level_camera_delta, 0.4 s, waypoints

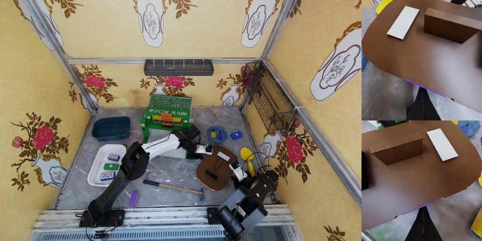R 288 843 302, -34 77 55, 84 -1 54, 0. L 129 848 422, 62 76 -18, -29 0 -96, 0. Camera 895, 1 77 64, 100 -1 0

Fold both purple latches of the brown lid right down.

R495495503503499503500 L507497494500502498500
